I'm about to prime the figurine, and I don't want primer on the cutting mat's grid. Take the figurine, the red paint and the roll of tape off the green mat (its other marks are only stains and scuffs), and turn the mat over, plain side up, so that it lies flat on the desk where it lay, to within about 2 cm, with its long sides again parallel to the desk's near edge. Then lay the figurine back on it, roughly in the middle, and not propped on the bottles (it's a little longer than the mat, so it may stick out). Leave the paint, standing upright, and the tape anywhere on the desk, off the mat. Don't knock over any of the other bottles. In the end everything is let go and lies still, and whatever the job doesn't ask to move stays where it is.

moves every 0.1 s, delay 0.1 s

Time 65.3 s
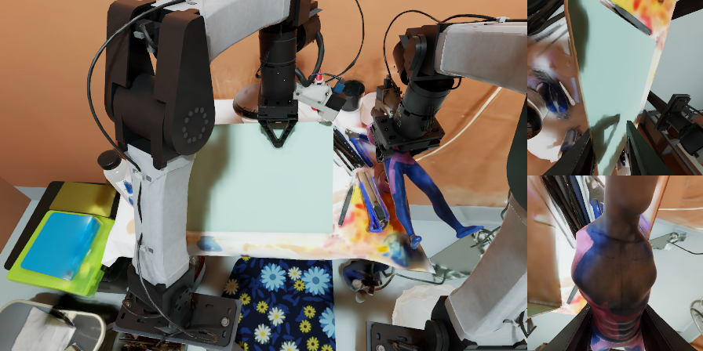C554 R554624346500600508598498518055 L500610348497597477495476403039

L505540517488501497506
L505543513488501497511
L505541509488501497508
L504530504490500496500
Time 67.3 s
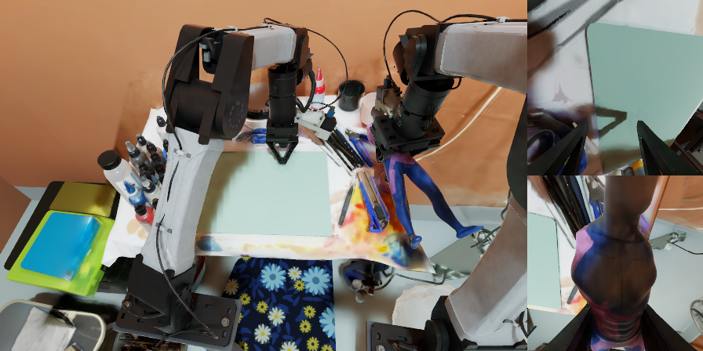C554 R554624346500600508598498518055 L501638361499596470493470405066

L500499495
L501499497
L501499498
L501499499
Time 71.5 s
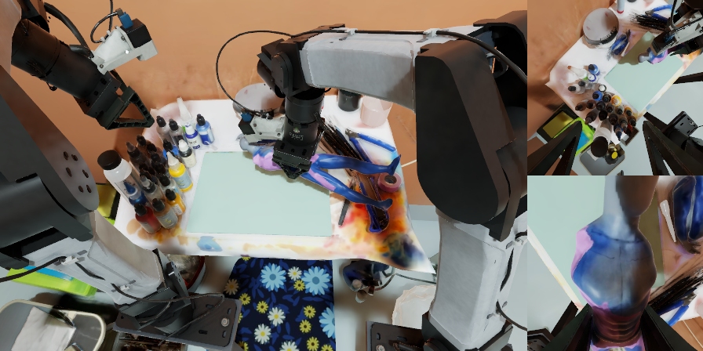C554 R505622341493600506532496595055 L443585346539587529560500420081

R453508496498476501490 L499497504
R454515497498482501490 L498497504
R456520497497488501490 L497497504
R468518496497493500490 L497499503
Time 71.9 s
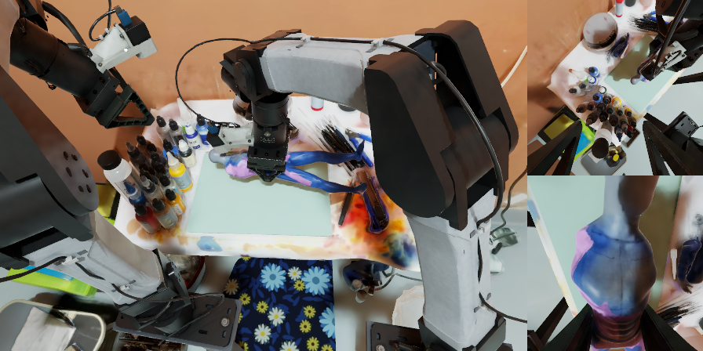C554 R491624340492600505511496599055 L444584346540586530559501419081

R474518497497496500490 L498502503
R476517498498498501490 L499504502
R477517499 L499502501
R480520498
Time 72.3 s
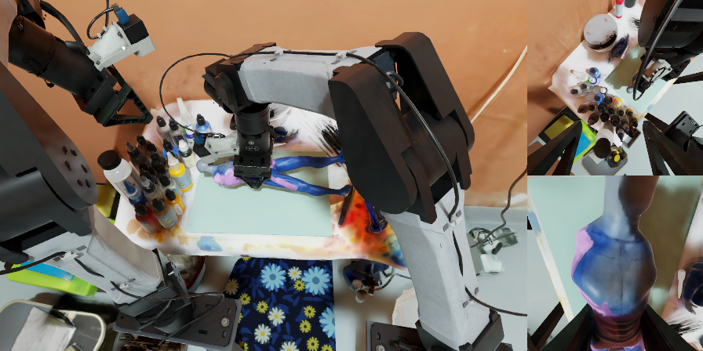C554 R485629340493600503506498600055 L443584347541586530558500419081

R484519498
R487517499
R490517497
R491515495
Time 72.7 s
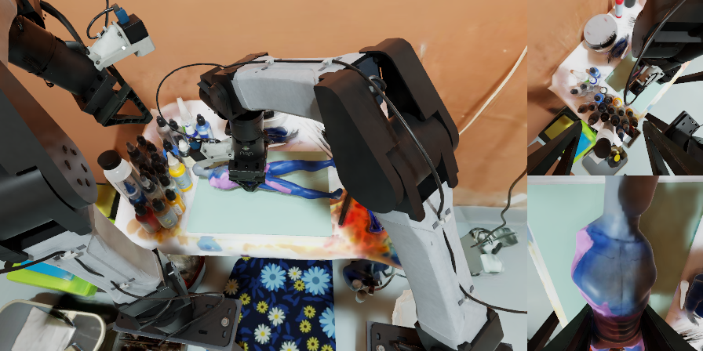C554 R483632341492600504506497600055 L443584347541586530558500419081

R492516494
R494518493497499499490
R494521492497499499490
R496521491496499499490
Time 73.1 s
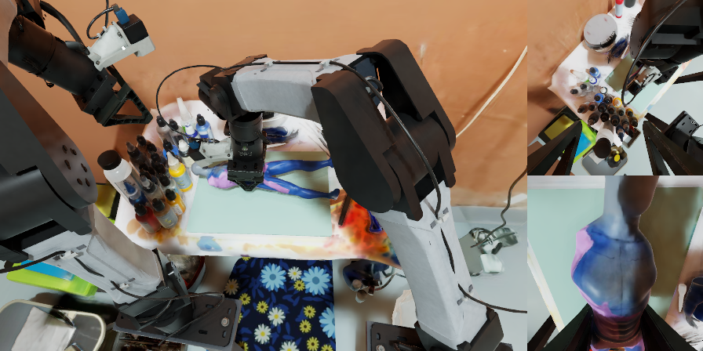C554 R481633342490599505506495600055 L443584347541586530558500419081

R497520490495499498490
R498519489495499498490
R498518490495499498490
R497516490496499498490
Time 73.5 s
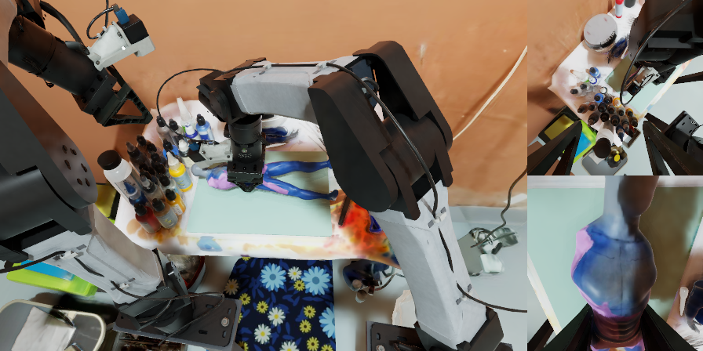C554 R481634342490599505506495600055 L443584347541586530558500419081

R497515490496499498490
R498513491496499499490
R499508493
R499504497
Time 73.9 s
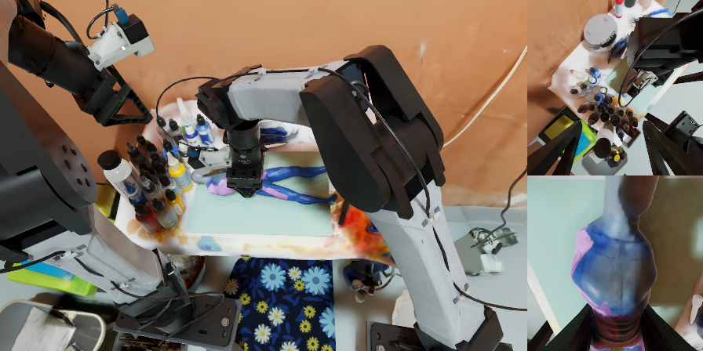C554 R481638340492600502505498600055 L443584347541586530558500419081

hold
R499501500500501500526
R499500500500501500526
R500500500500500500519
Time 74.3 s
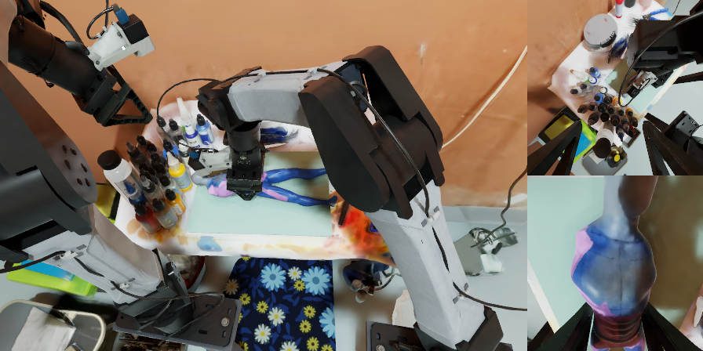C554 R481638339492600502506499600069 L443584347541586530558500419081

R500500500
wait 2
R500488500
R500475500
R499456502
R495439507503500503500
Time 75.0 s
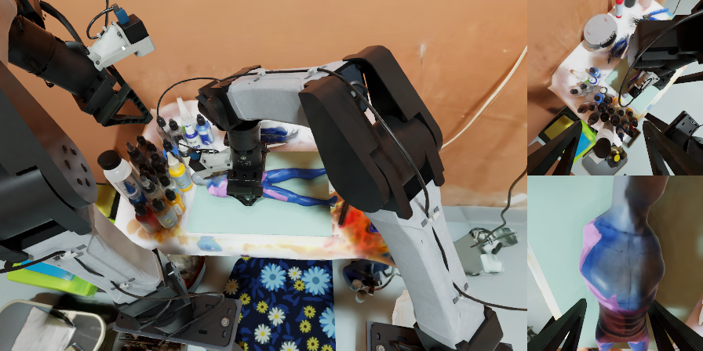C554 R482636338494600498506502600079 L443584347541586530558500419081

R502433509505500504500
R511433508506500505500
R524441507506500505500
R531446508507499505500
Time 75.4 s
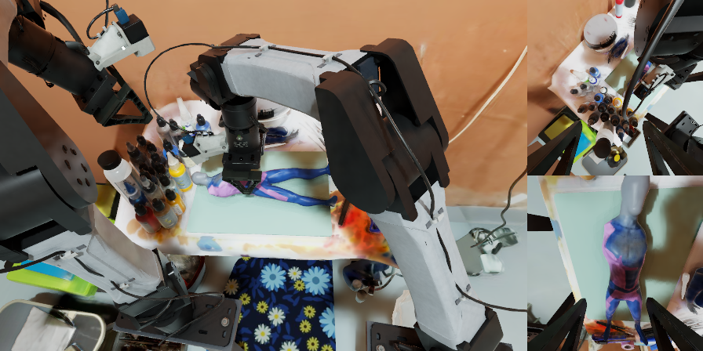C554 R483623336496600497506504600079 L443584347541586530558500419081

R540452509506500504500
R533466504504499502500
R534473500
R538476497
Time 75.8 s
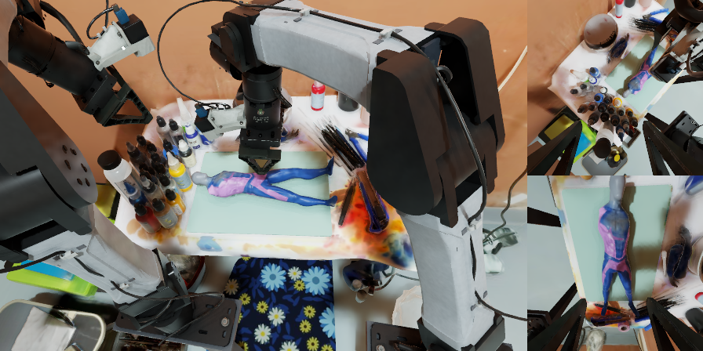C554 R492611339492600501507499600079 L443584347541586530558500419081

R546472497
R538472500502499502500
R537471499503498502500
R536474496502498502500
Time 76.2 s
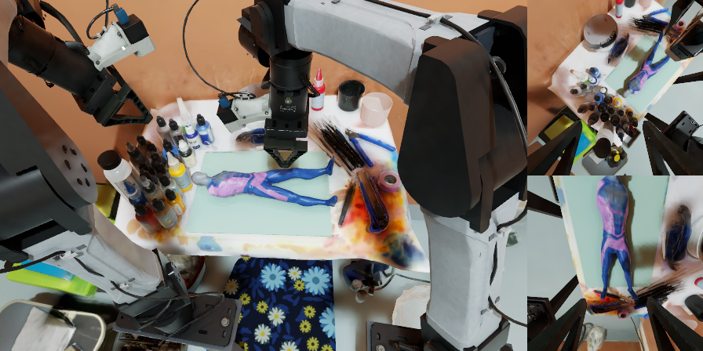C554 R503607339492600501507500600079 L443584347541586530558500419081

R538475495
R534475497502498501500
R525480497502497501500
R521483496502497501500
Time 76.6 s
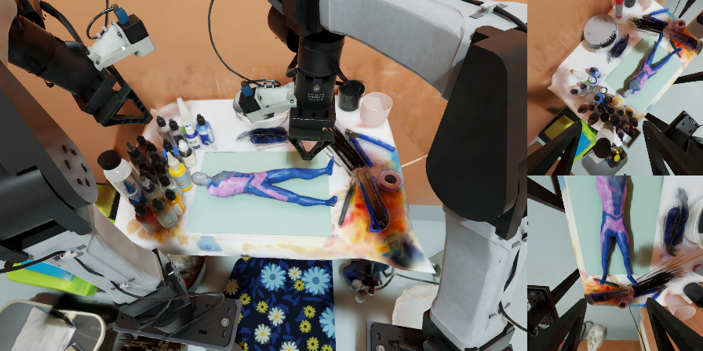C554 R512602339492600500507500600079 L443584347541586530558500419081

R519483496502498501500
R520482495
R519482496
R517483496
